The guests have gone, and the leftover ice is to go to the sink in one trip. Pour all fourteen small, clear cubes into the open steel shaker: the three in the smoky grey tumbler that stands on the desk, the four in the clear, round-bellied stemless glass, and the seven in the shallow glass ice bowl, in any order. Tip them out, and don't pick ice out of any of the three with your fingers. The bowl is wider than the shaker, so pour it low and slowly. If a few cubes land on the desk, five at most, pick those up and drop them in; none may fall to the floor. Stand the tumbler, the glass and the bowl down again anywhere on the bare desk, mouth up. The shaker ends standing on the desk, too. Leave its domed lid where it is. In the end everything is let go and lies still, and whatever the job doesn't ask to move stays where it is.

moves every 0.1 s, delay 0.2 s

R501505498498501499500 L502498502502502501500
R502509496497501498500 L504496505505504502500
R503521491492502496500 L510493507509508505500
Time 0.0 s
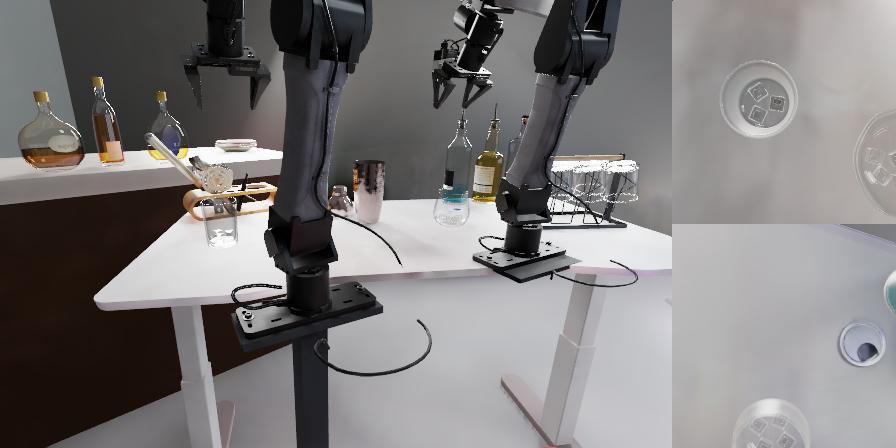C517 R573494483479587544589499545092 L450497420480589541589499545092

R503531486487503494500 L516489509514511507500
R504544481482504492500 L527482511521518510500
R505555478478506490500 L535477514526523511500
R506565477475508489500 L542475516530528510500
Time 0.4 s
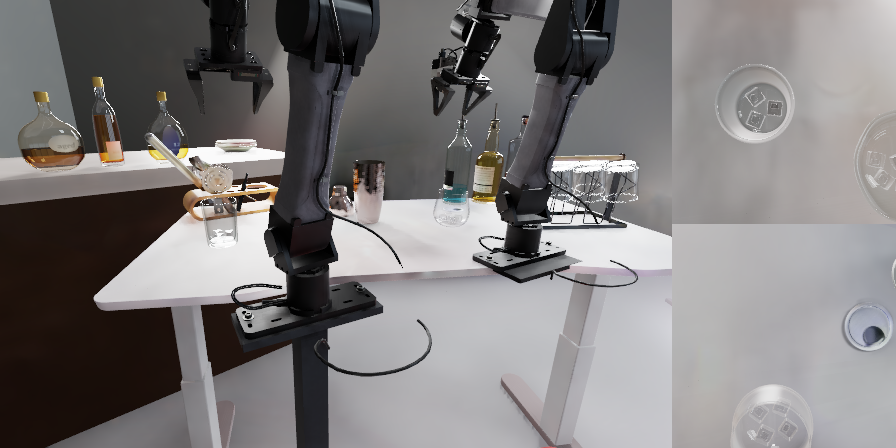C517 R573500481482591538589499545092 L452498420479587545591500542092

R506568477474509488500 L546473518533531509500
R506564479476509489500 L549474518534533507500
R506559482479509490500 L552473518534534506500
R505547486484508492500 L554472517535534504500
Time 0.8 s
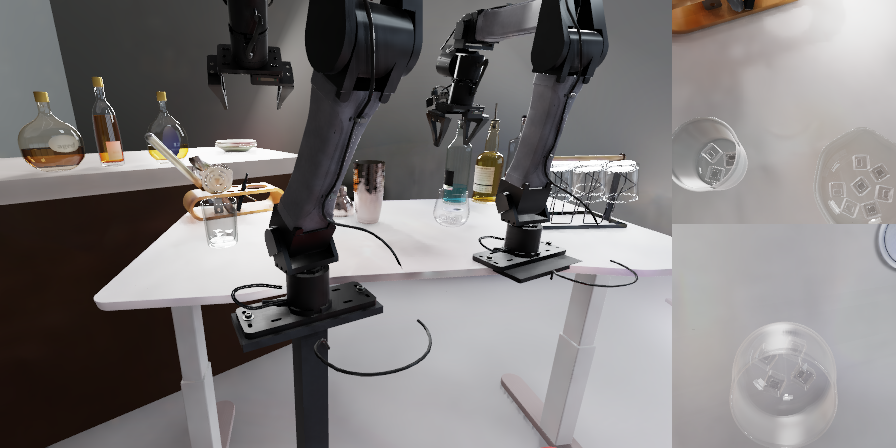C517 R573520474493599514591501542092 L464496421485572568598500521092

R504538488487507493500 L556470516536535502500
R503524491491505495500 L555469513535534500500
R503515492493504496500 L554468511534533498500
R503508493496503497500 L548469507529528497500
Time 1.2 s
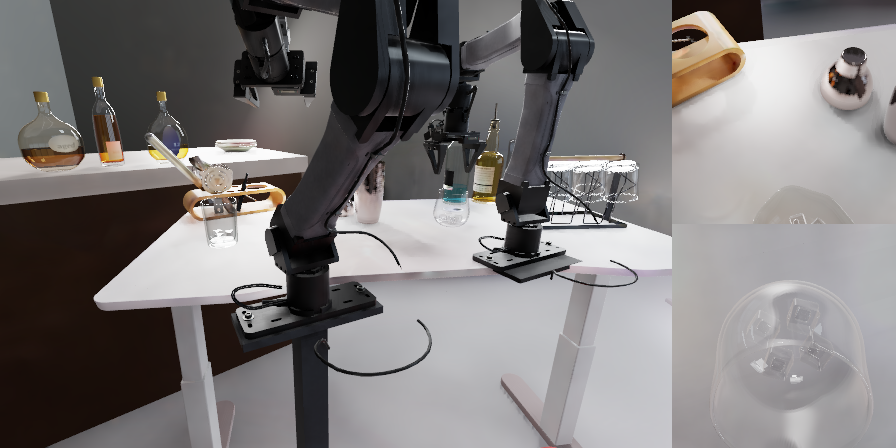C517 R574535470500600497593501536092 L478494425506550587600499493092

R503505493496502497500 L541474504523524496500
R503504492496502497500 L530479501516517495500
R503503492496502497500 L523485498510513495500
R503503492496501497500 L516488497507509496500
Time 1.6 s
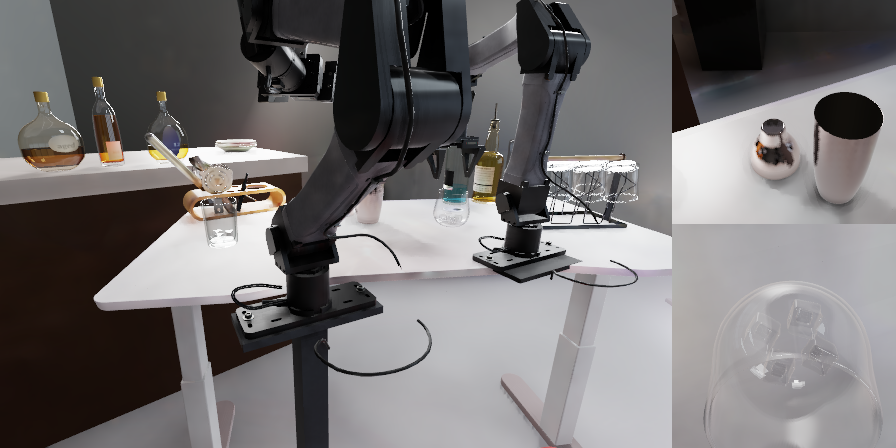C517 R574537470501600495594501535092 L489491427529529591595501470092

R503503492496501497500 L512489496505507497500
R503503492496501497500 L510490496505505498500
R504503493496501497500 L509490496504505499500
R504503493496501497500 L508490496504504499500
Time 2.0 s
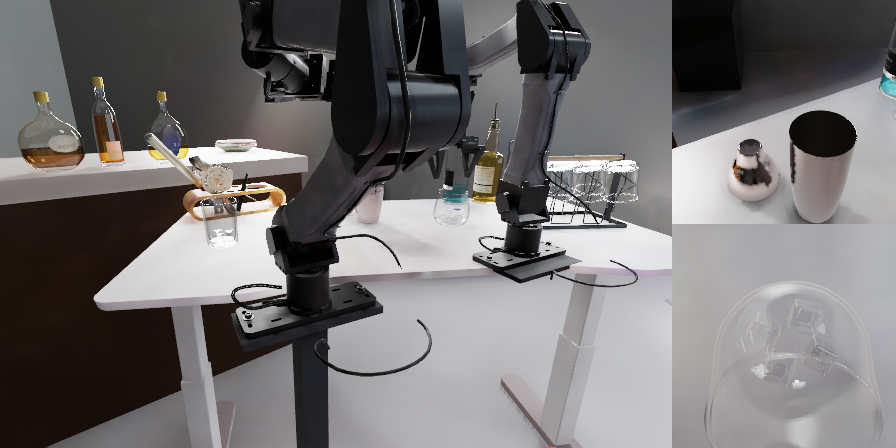C517 R574537470501600495594501534092 L492490428534525591594499465092

R504503492496501497500 L508491497504504499500
R504503492496501497500 L508491497504504499500
R504503492497501497500 L508491497504504499500
R504503493497501497500 L508491497504504499500
R504503492496501497500 L508492497504504500500
R504502492496501497500 L508492496504504500500
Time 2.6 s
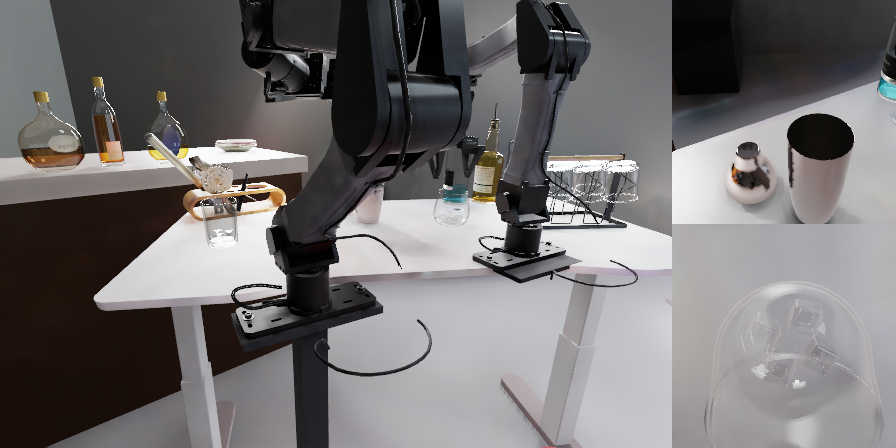C517 R574537470501600495594501534092 L492490428535524591593499464092

R504502492496501497500 L508492496503504500500
R504502492496501497500 L507492496503504500500
R504502492496501497500 L507492497503504500500
R504502492496501497500 L507492497503504499500
R503502492496501497500 L507492497503504499500
R503502492496501498500 L508492497503504499500
R503502493497501498500 L507492497503504500500
R503501493497501499500 L507492497503504500500
R503501493497501499500 L507492497503504499500
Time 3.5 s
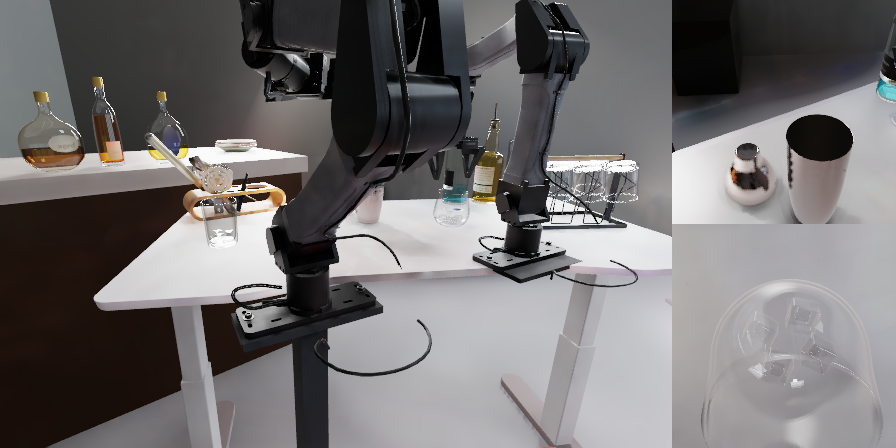C517 R574538470502600494594500534092 L492490428535524591593499464092

R502501494 L507492497503504500500
R502501494 L507492497503504500500
R502501494 L507492497503504500500
R502501493 L507492497503504500500
R502501494 L507492497503504499500
R502501494 L507493497503503500500
R502500495 L505493497503502500500
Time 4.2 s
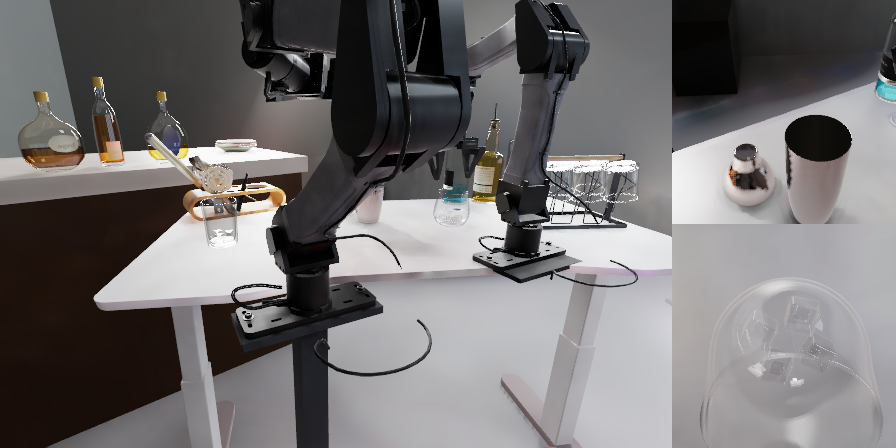C517 R574538470502600494594500533092 L493490427536523590593499463092

R502500495 L504493498503502500500
R502500495 L503494498503501500500
R502500495 L503494498
R502500495 L502494498
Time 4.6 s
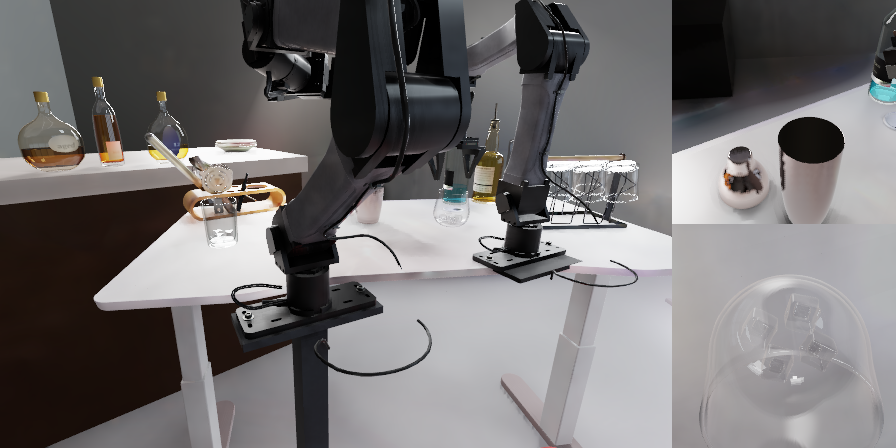C517 R574538470502600494594500533092 L494489427537523590593499462092

R502500496 L502495499
R501501496 L502496499
R501501497 L502496499
R502500495497500499500 L502496499
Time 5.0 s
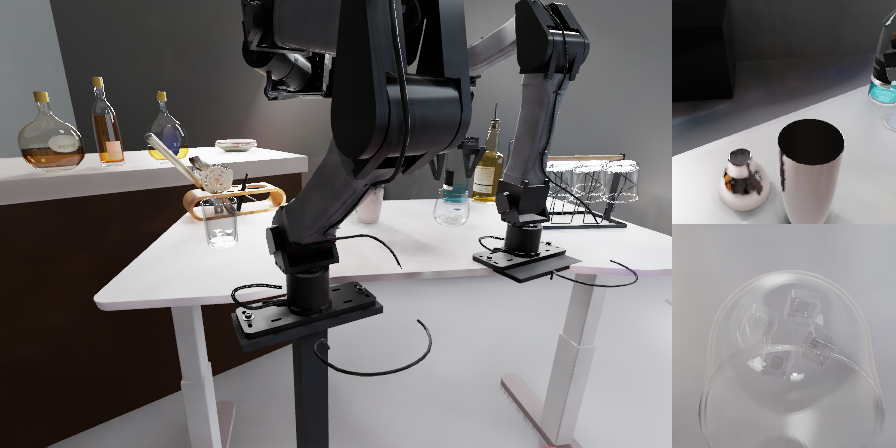C517 R575538469503600493594500533092 L494489427537522590592500462092

R503500494495500498500 L502496499
R503501494492500497500 L502496499
R503501497490500496500 L502497499
R503502499488501496500 L502498499
R503502501486501495500
R504505499486501495500
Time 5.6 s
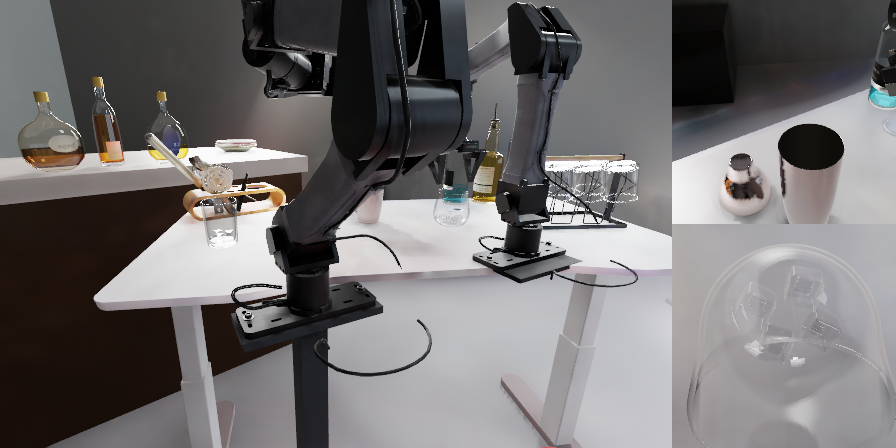C517 R575540467505599485594500533092 L494488427537521590592500462092

R504507498486501495500
R503513500490501496500
R501518504494501498500
R501520505497501499500
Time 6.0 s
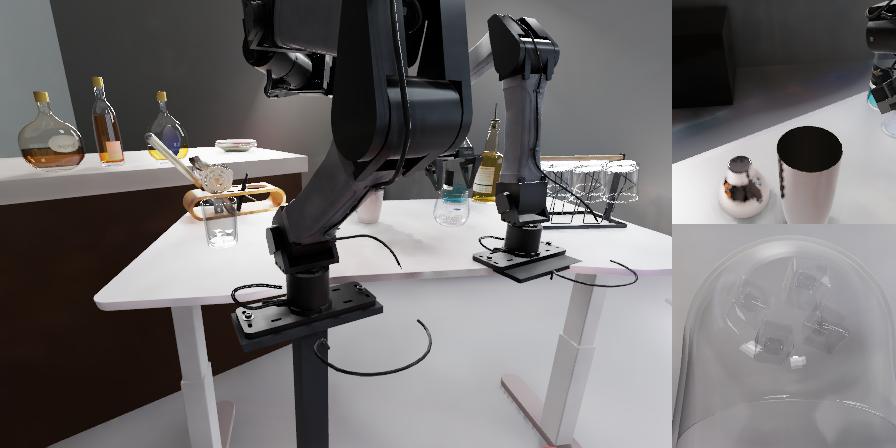C517 R575545467511594469594500533092 L494488427538521590592500462092

R500521506499501499500
R501520504499501499500
R501518503498501499500
R501512502
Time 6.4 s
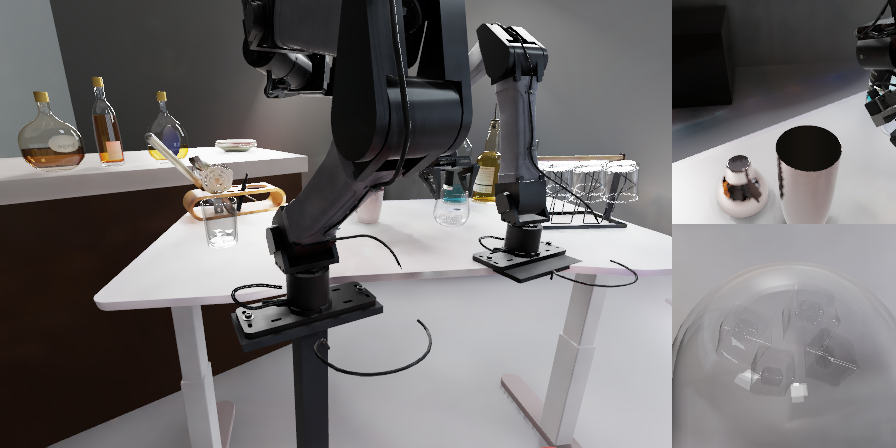C517 R575551468513592464594500533092 L494488427538521590592500461092

R501508501
R502504500
R502503500
R502502500
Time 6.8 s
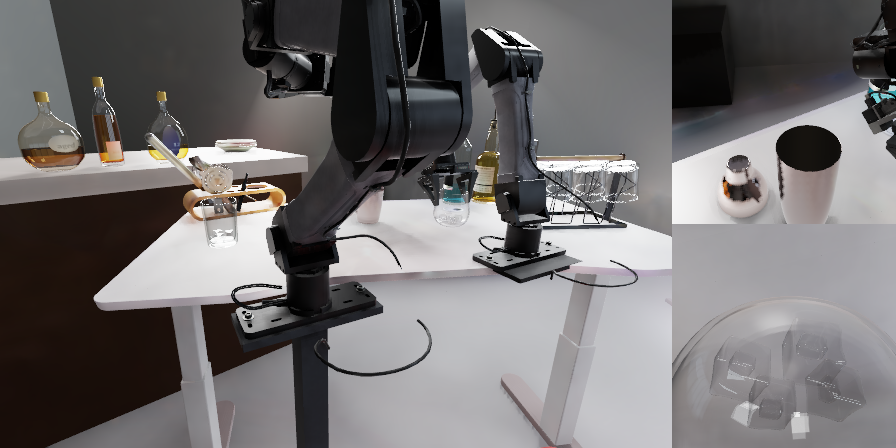C517 R575554468513592462594500533092 L494488427538521590592500461092

R502502500
R502502500
R502502500
R502502500
R502502499
R502501500
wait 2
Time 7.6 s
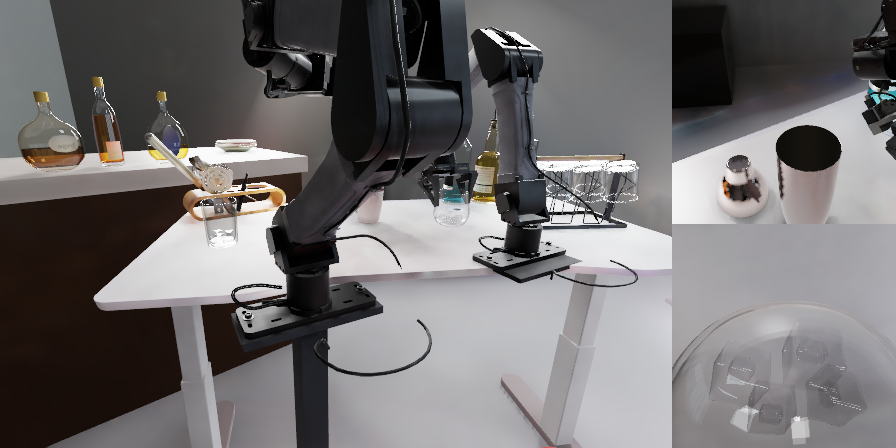C517 R575555468513592463594500533092 L494488427538521590592500461092

hold
hold
hold
hold
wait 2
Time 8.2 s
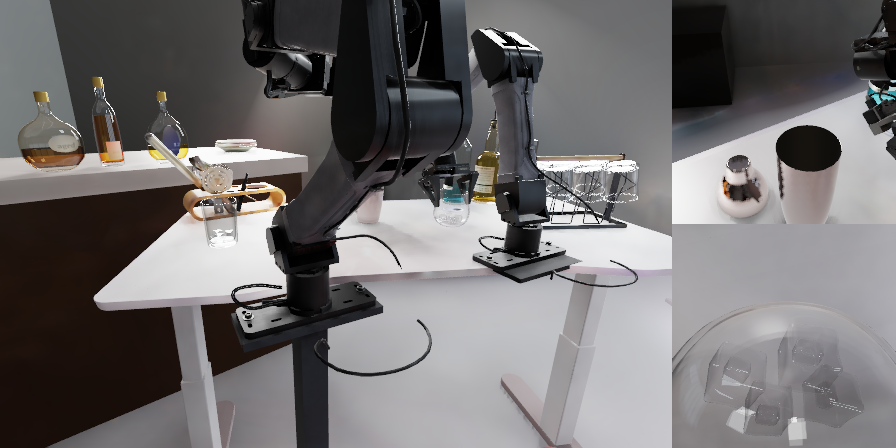C517 R576555468513592462595500533092 L494488427538521590592500461092

hold
R500500500500500500460
R500500500500500500460
R499500500500500500460
R499500500500500500460
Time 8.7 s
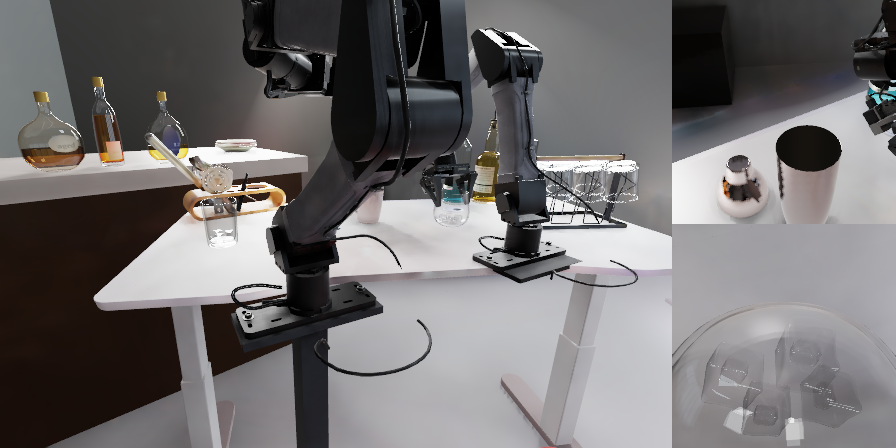C517 R576555468513592462595500533084 L494488427538521590592500461092

R499500500500500500460
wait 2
R499496500501500501490
R499491500503500502490
R498486503508500504490
R497481505512500505490
R495470508520499508490
R494461509524499509490
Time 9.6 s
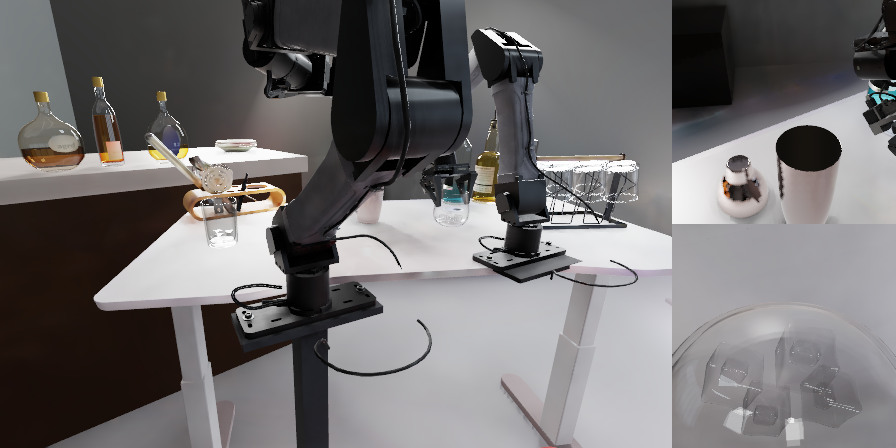C517 R576554468513592463595500532084 L494488427538521590592500461092

R488451515530498512490
R482446522533496513490
R473443529535494515490
R464440536537491516490
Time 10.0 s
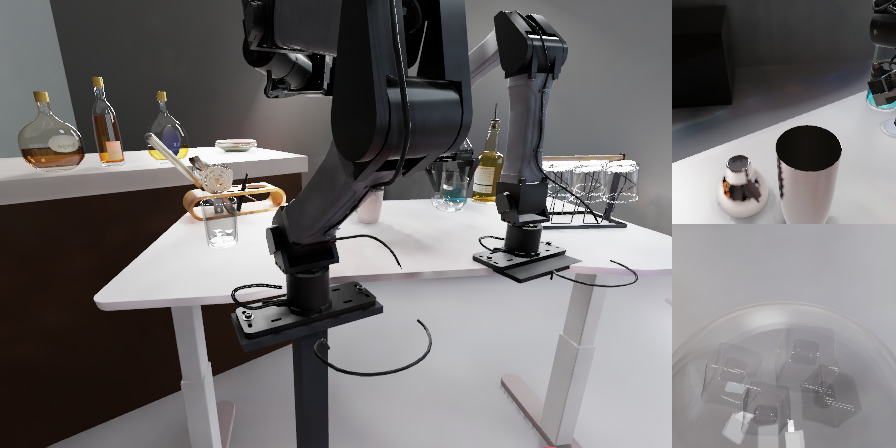C517 R575544471506599485595500532084 L494488427538521590592500461092

R453434543540488518490
R447429547543486521490
R445423548544485523490
R444417549545485524490
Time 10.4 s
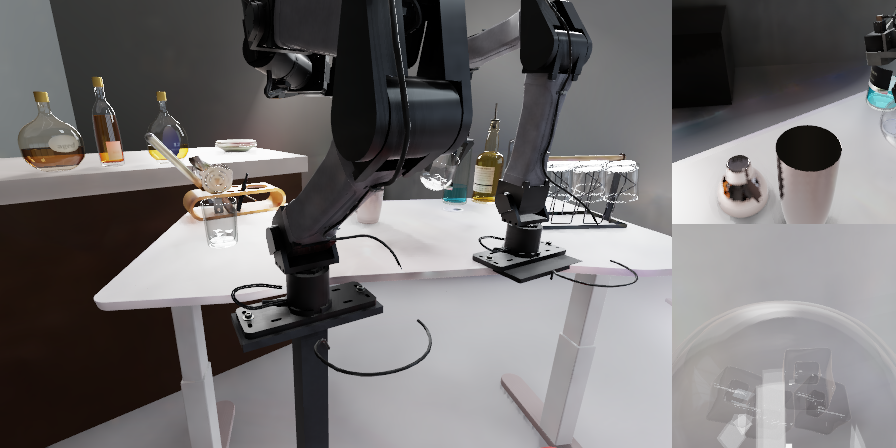C517 R567531478495599512592499539084 L494488427538521590592500461092

R443414546546484525490
R441411543546483526490
R437415534544483527490
R432419528541482527490
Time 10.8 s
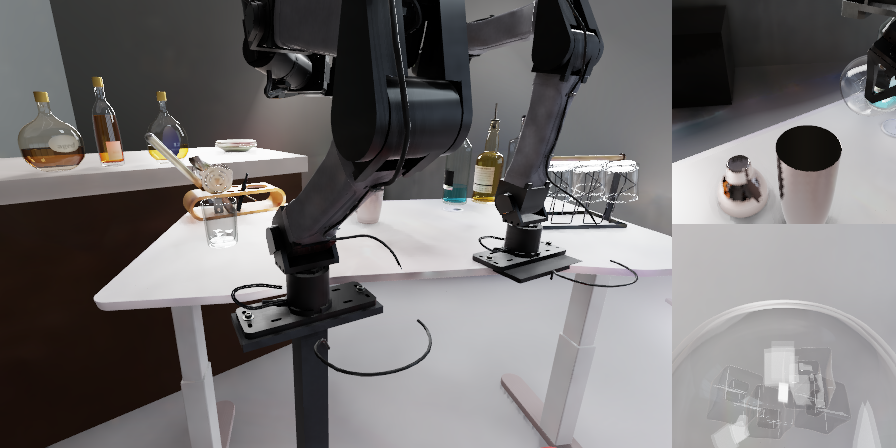C517 R554519488478590539587500549084 L494488427538521590592500461092

R423432520536483525490
R418445515531484523490
R416452507527485522490
R417458505524487522490
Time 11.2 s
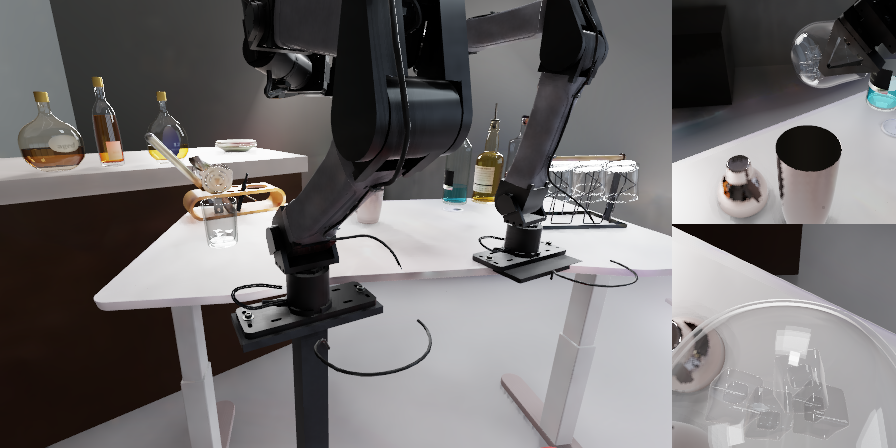C517 R537508493458573554579500561083 L494488427538521590592500461092

R430462504520490520490
R442461504518492518490
R460462506515496516490
R472464506513497514490
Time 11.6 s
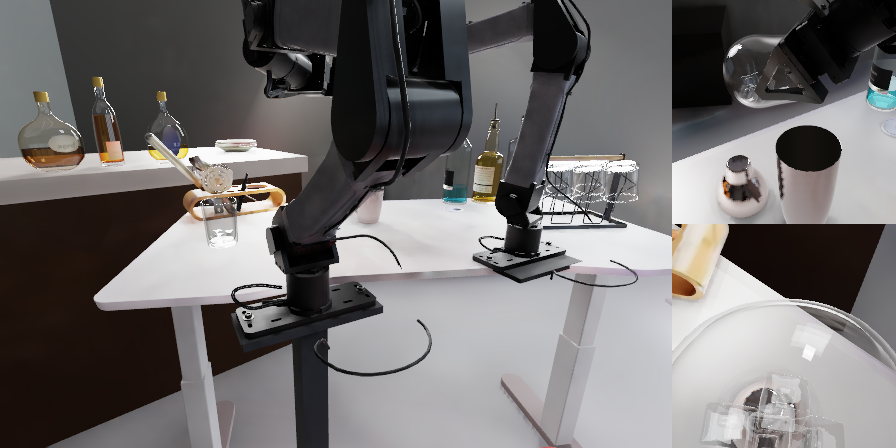C517 R515509490444564553569500573083 L494488427538521590592500461092

R480462507512499513490
R484461507512499513490
R484461507512499513490
R484460507512499513490
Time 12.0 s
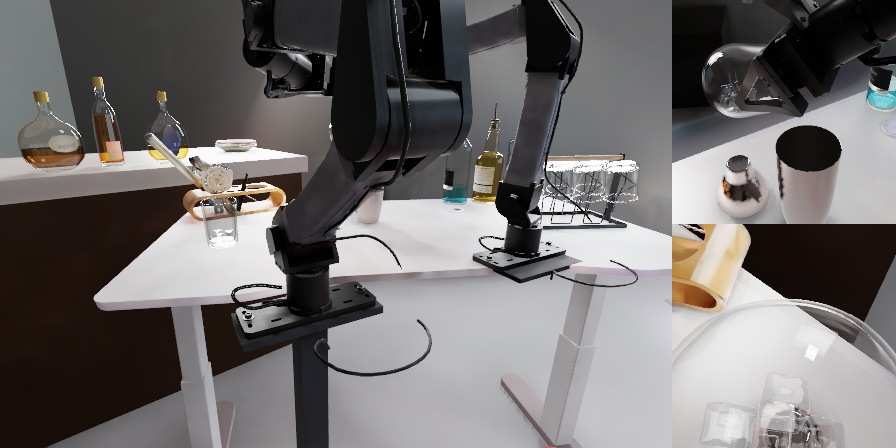C517 R511510489442562552567500574083 L494488427538521590592500461092

R485460507512499513490
R484460507512498513490
R484460507512498513490
R485460507513498513490
R484460507513498513490
R484460507512498513490
R485461507512498512490
R485461507512498512490
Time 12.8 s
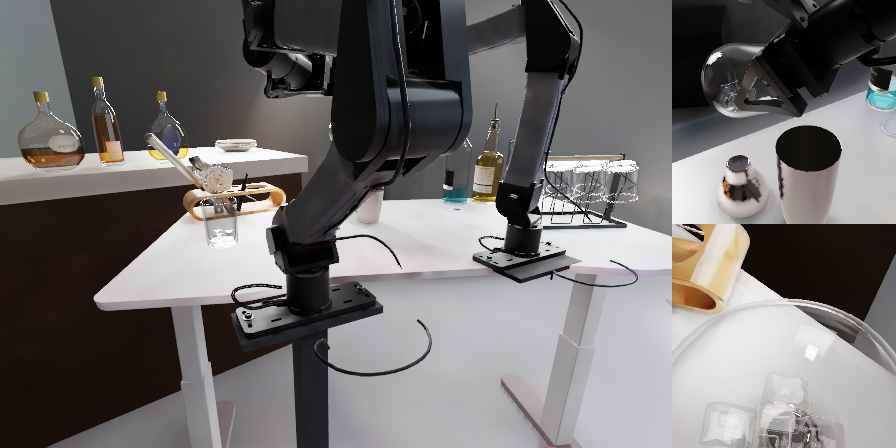C517 R510510489442562552567501574083 L494488427538521590592500461092

R485461507512498512490
R485461507512498512490
R485461507512498512490
R486462507512498512490
R487464506511499511490
R490467506510499510490
R492470505509499509490
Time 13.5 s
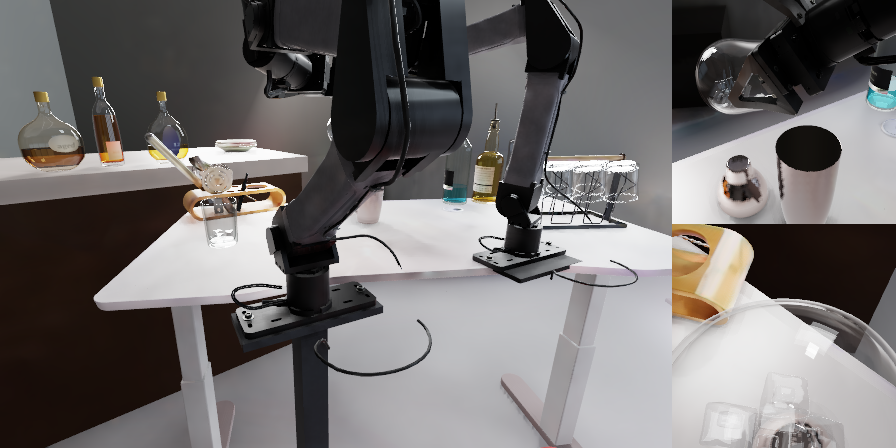C517 R509508490440560553567501574083 L494488427538521590592500461092

R493471506509499508490
R494472505508499508490
R494472505508500508490
R494472505508500508490
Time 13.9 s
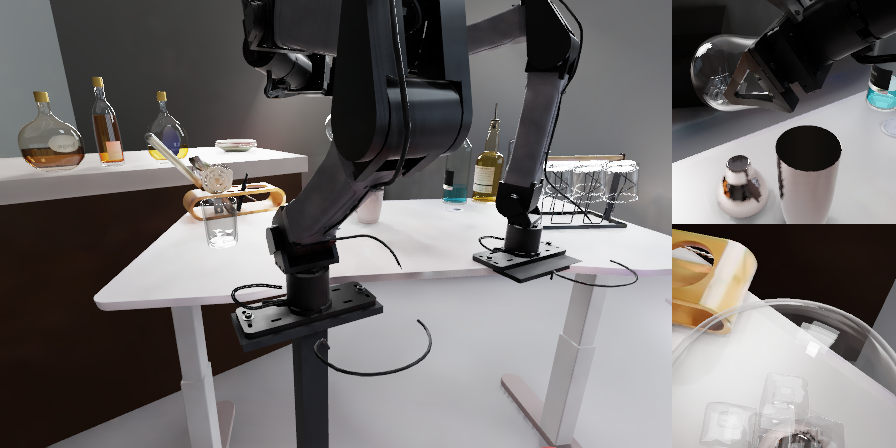C517 R508507490439558554567501575083 L494488427538521590592500461092

R494472505508500508490
R494472505508500508490
R495472504510500509490
R497474503511500509490
R500474502514500512490
R502476499516499515490
R504479498516499516490
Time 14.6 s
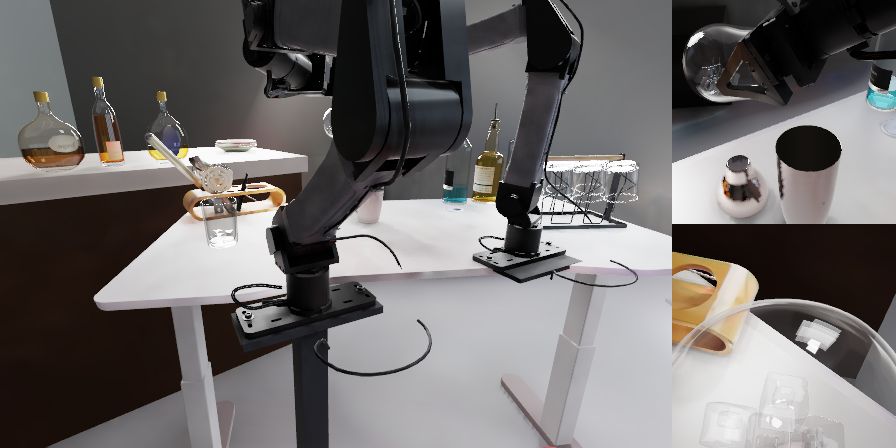C517 R507504491436553557567500575083 L494488427538521590592500461092

R503477499517499517490
R502474499517499517490
R503473499517499517490
R506474496519498520490
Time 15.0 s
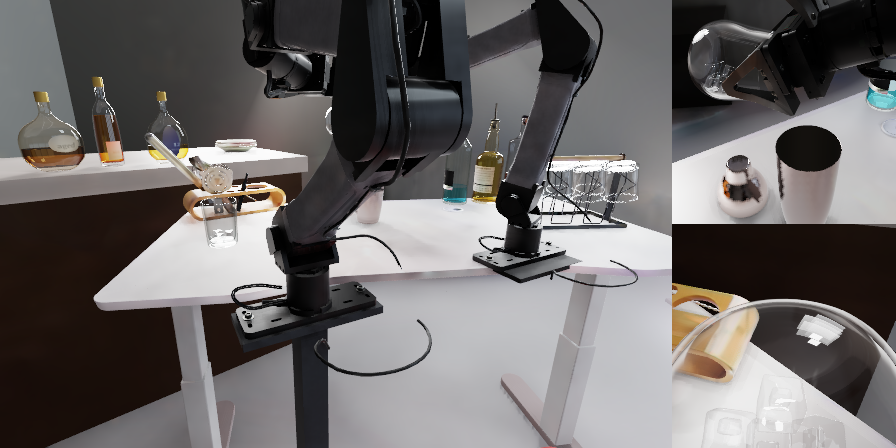C517 R508504489432540561567499575083 L494488427538521590592500461092

R509477493521498522490
R511480491521498522490
R510478491521498522490
R508477493519498520490
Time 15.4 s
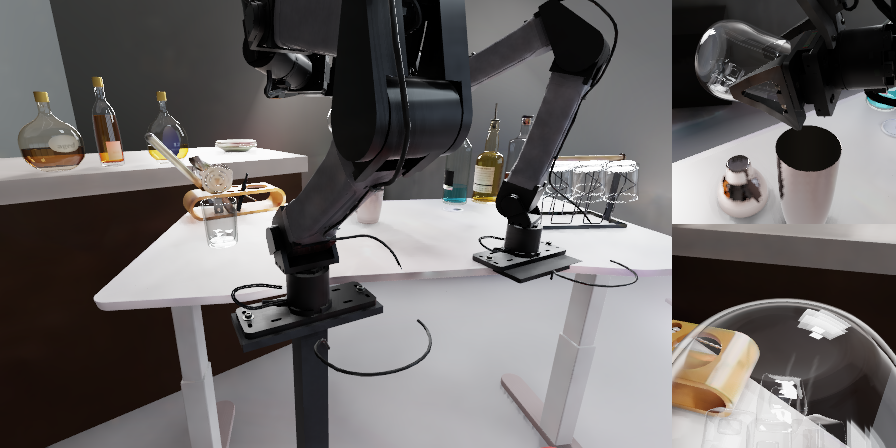C517 R510505488428524565567499575083 L494488427538521590592500461092

R507478494517498518490
R506479495516498516490
R506483495515498514490
R507487495514498513490
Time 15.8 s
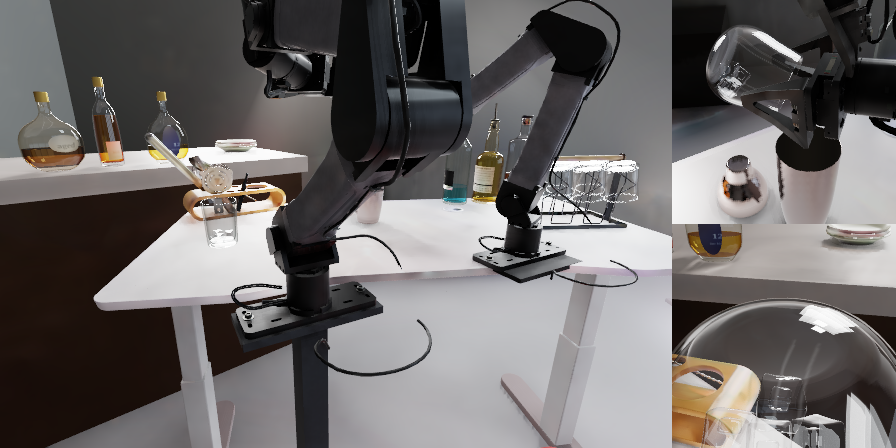C517 R512505486426506567567499575083 L494488427538521590592500461092

R507491494513498512490
R508491494513498512490
R509489493513499512490
R510489493513499513490
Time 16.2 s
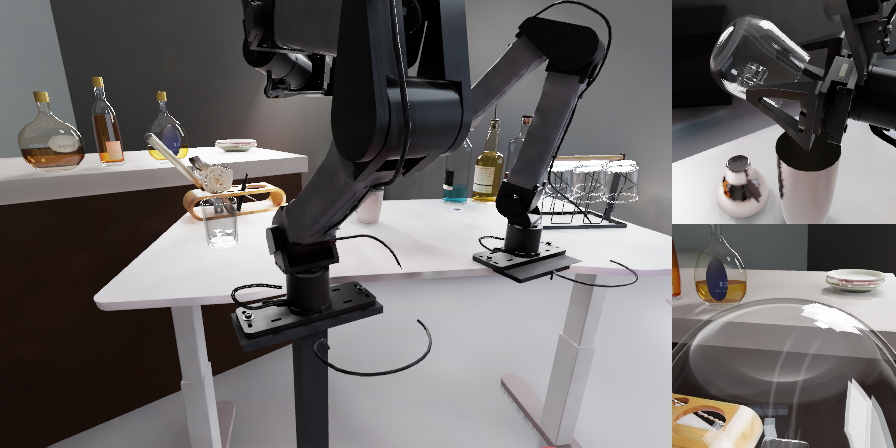C517 R513504485425491566566499575083 L494488427538521590592500461092

R511489492513499512490
R510494493511499510490
R509497493509499508490
R507501495507499505490
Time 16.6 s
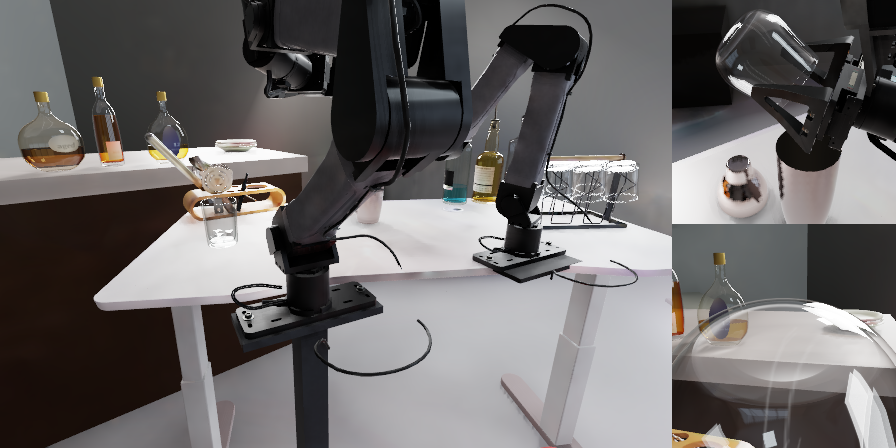C517 R514502484427478565566499575083 L494488427538521590592500461092

R505505496504499502490
R504507497
R503507497
R503508498
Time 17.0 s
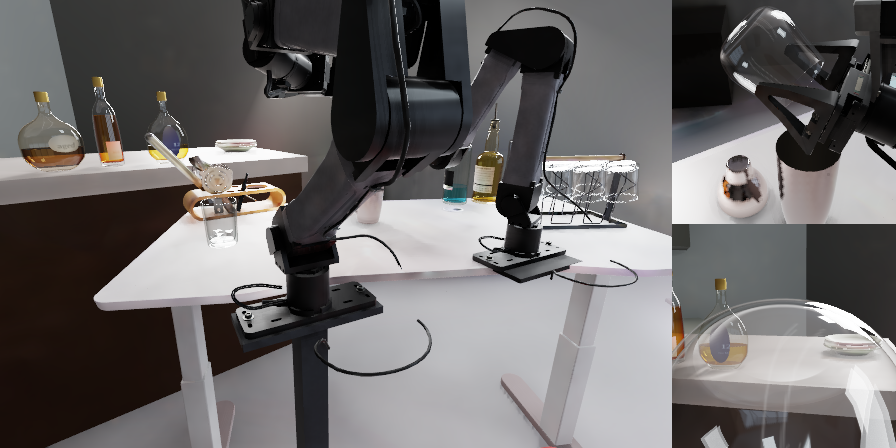C517 R515502483429471564567499575083 L494488427538521590592500461092

R503509498
R503510498
R502510498
R502510498
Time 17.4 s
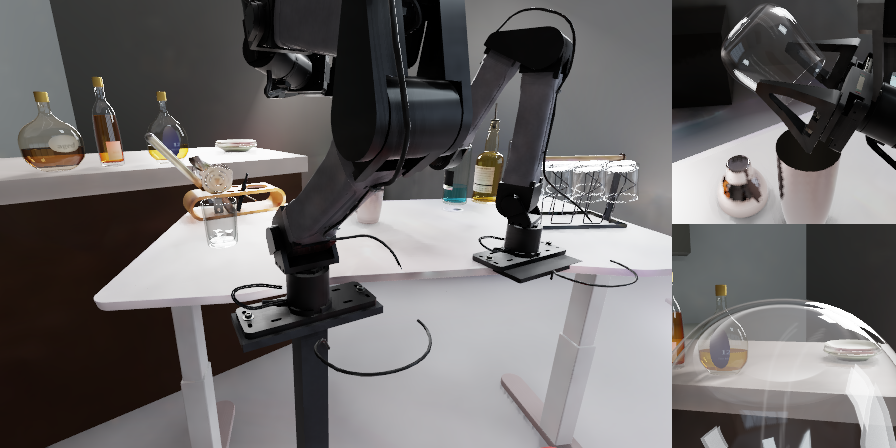C517 R515501483429469563567499575083 L494488427538521590592500461092

R502510498
R502511498
R502511498
R502511498
R502510498500498498490
R502510498500498498490
R502509499
R502506499
R502506500
R502506500
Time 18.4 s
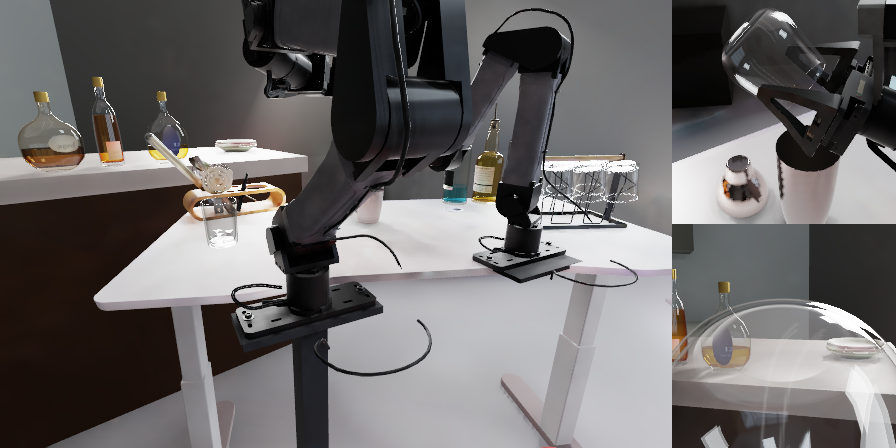C517 R515502483428470563566499575083 L494488427538521590592500461092

R502506500
R503506500
R502506500
R502506500
R502506499
R502506499
R502506499
R502506499
R502506499
R501502502498500498490
R500496504495500497490
R498491507491501492490
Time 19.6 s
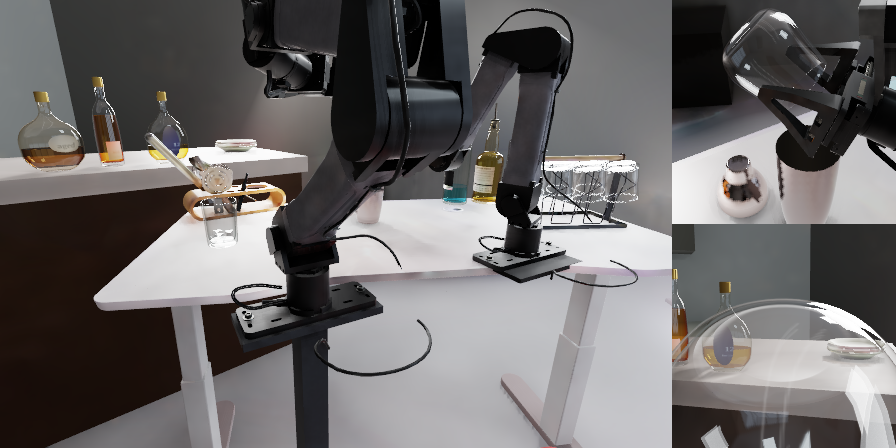C517 R515502482428470562566499575083 L494488427538521590592500461092

R496484509487501488490
R501478513482502482490
R506484516477502476490
R522504519470505469490
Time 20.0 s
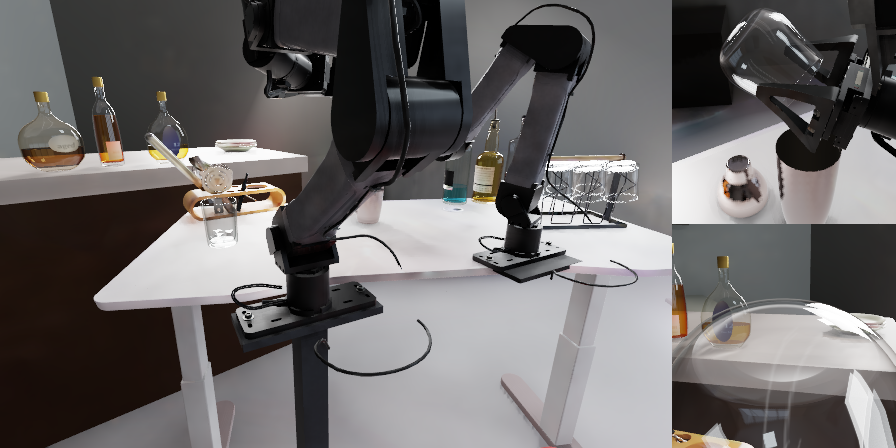C517 R515502483426478564566499575083 L494488427538521590592500461092

R534524519465506464490
R545547515459507461490
R553557510456507460490
R557559497455508462490
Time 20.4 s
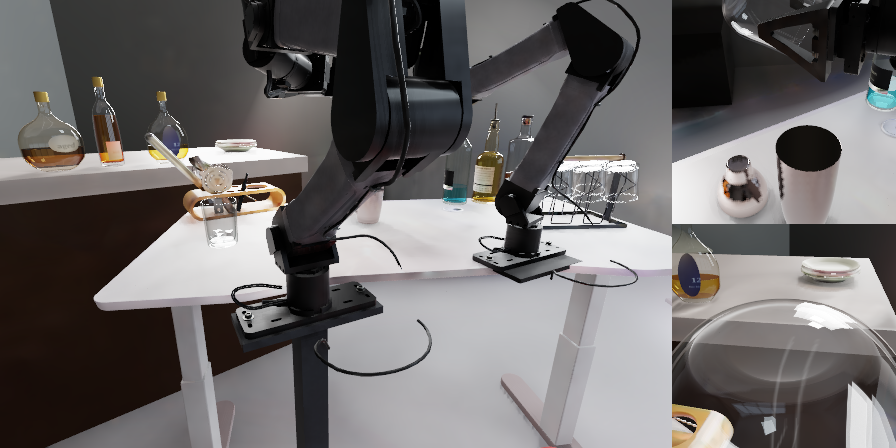C517 R521492492430508571571499570083 L494488427538521590592500461092

R556560486456509464490
R552566471455509467490
R552566461455511469490
R555561455456512470490
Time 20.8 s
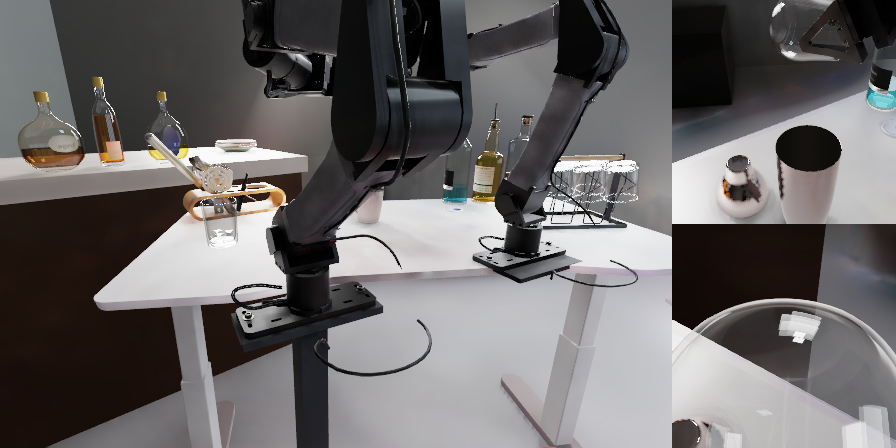C517 R535501497445549568578500563083 L494488427538521590592500461092

R558554454457514471490
R560548451457514472490
R561545448457515472490
R562543442455514473490
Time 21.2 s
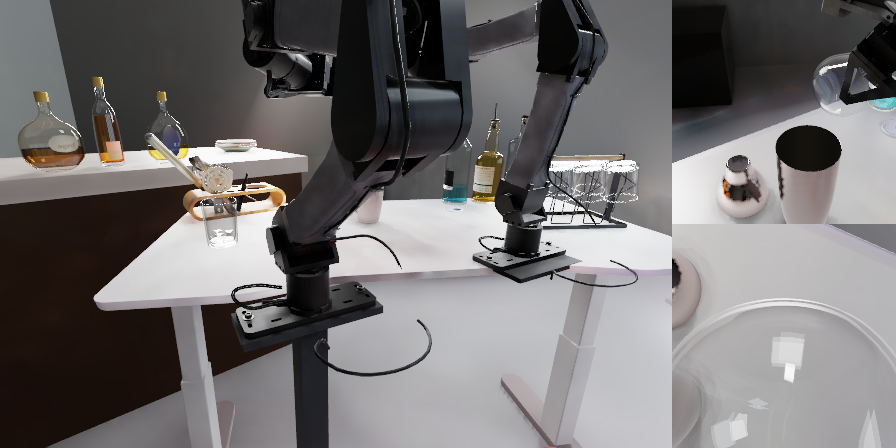C517 R549521488472587540584502555083 L494488427538521590592500461092

R562540437453514474490
R560535435453513475490
R557530433452511477490
R549525436455508480490
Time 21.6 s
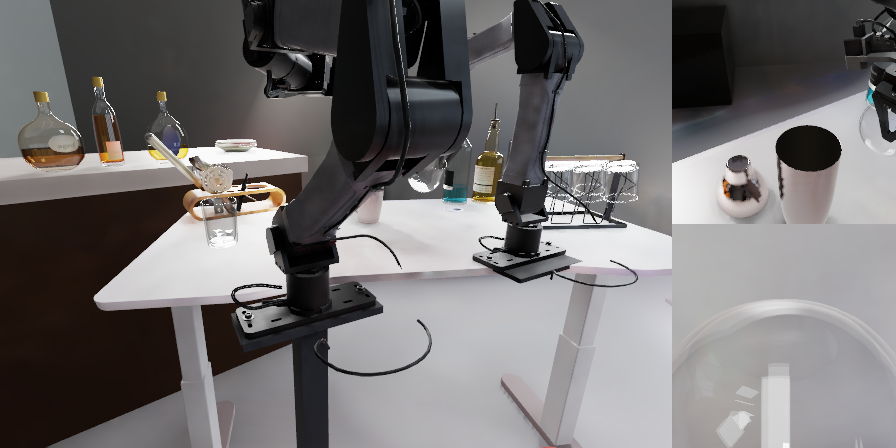C517 R563536479495600506591502542083 L494488427538521590592500461092

R543522438457506482490
R531517448464503485490
R523514457469501487490
R517509464474499489490
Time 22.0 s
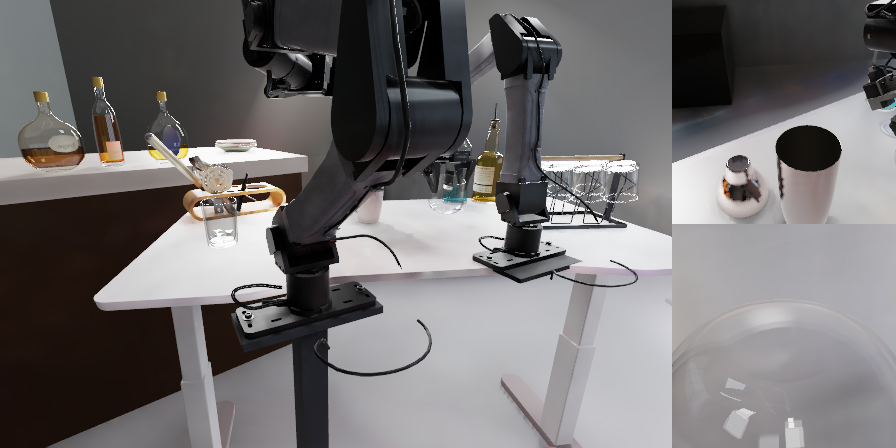C517 R574548470507597475595502532083 L494488427538521590592500461092

R516506468477499490490
R515500469481499491490
R515496470483499492490
R514496471483499492490
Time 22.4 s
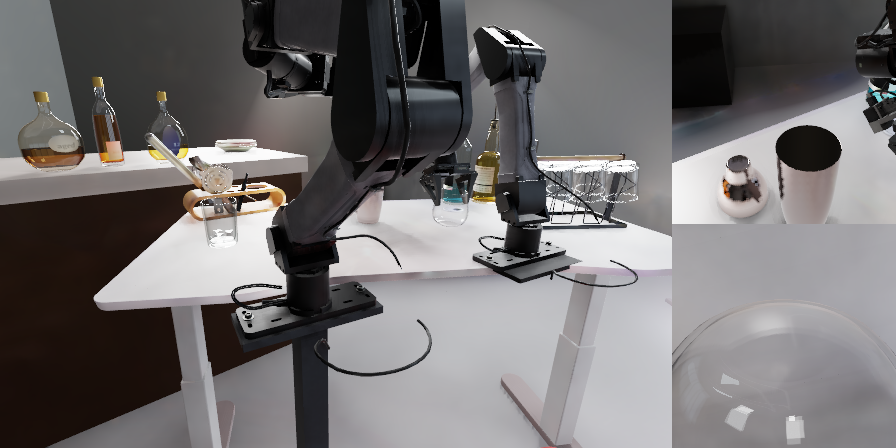C517 R575554468511593464595501532083 L494488427538521590592500461092

R515496471483499492490
R514496471483499492514
R514496471483499492510
R514496471483499492509
R514494471484499492500
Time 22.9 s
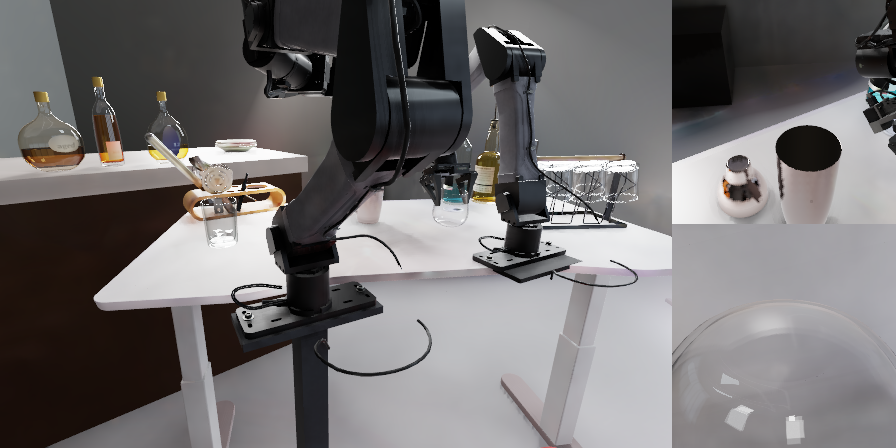C517 R575555468511592463595501532087 L494488427538521590592500461092

R514491471485499493500
R513490472485499493500
R513490473486500493500
R513490473486500494500
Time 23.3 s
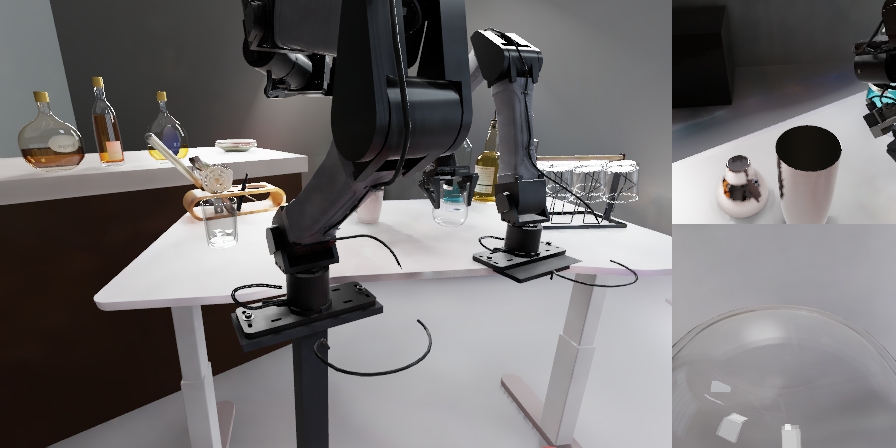C517 R576556467512591461595501532091 L494488427538521590592500461092

R512489473486500494500
R512489473486500494500
R512489473486499494500
R512489473486499494500
R512489473486499494500
R512489473486499494500
R512489473486499494500
R511489474486500494500
R510489476487500495500
R508490479489500496500
R507490481490500496500
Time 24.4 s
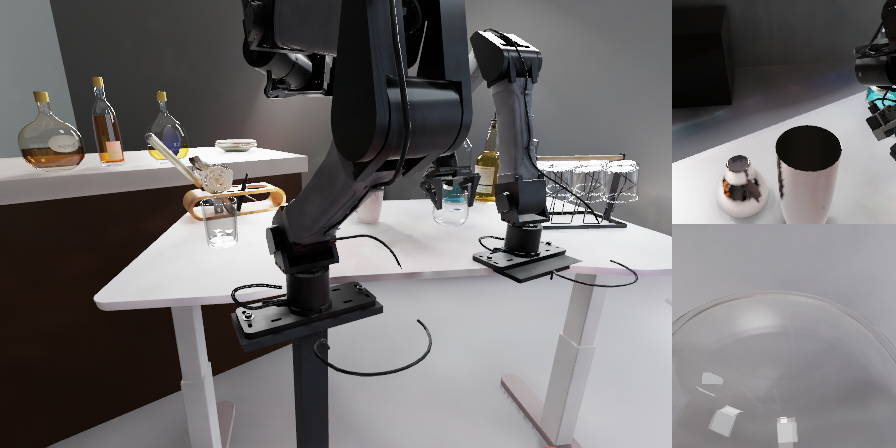C517 R577556466514590459595500532091 L494488427538521590592500461092

R507490481490500496500
R507490482491500497500
R507490482491500497500
R507490482491500497500
R506490482491500497500
R506490483491500497500
R506490483491500497500
R506490483491500497500
R506490483491500497500
R506490483491500497500
R506491484492500497500
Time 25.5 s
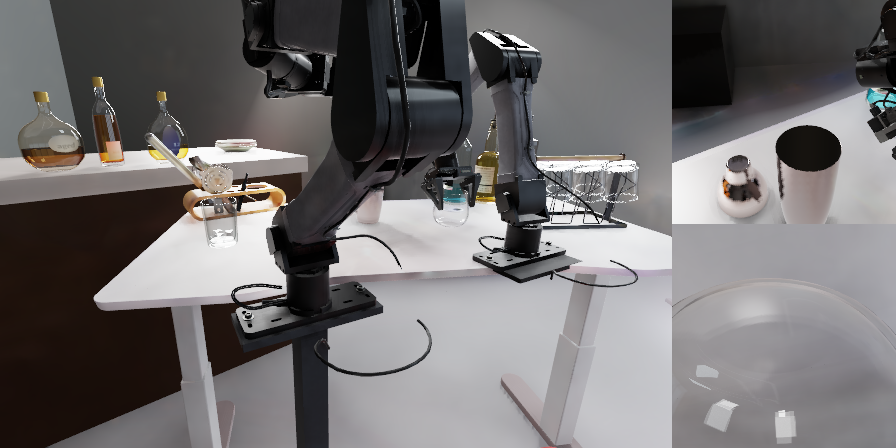C517 R577556465515589457595499532091 L494488427538521590592500461092

R504492487493500498500
R503494491495500498500
R502495493496500499500
R502496494497500499500
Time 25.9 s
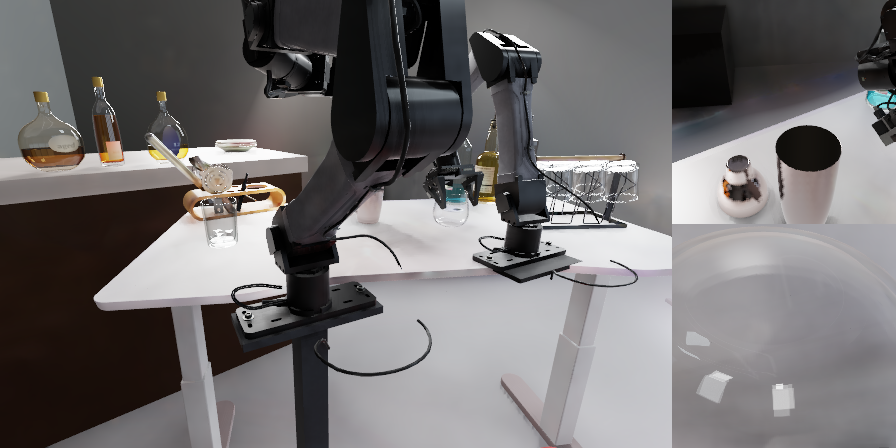C517 R578555463517587453595499533091 L494488427538521590592500461092

R502496495
R502496495
R501492495500500500500 L496503501497498501500
R501487495503501501500 L491506502494496501500
R502475494509501503500 L484513503489492503500
R502463493515500505500 L477517504485489505500
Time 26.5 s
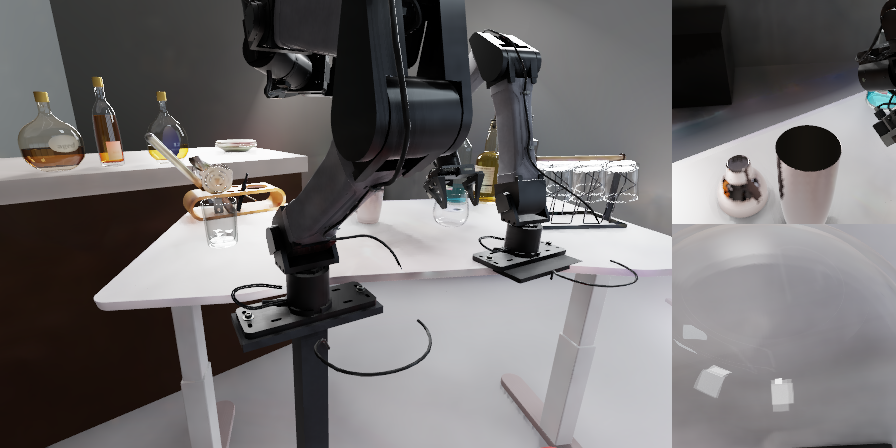C517 R578554462517586453594499533091 L494488427538521590592500461092

R500449496524500509500 L467525504479483508500
R499443498528499510500 L459533503473479510500
R494446502533495513500 L453540501468476510500
R489451508536492515500 L450544500464474509500
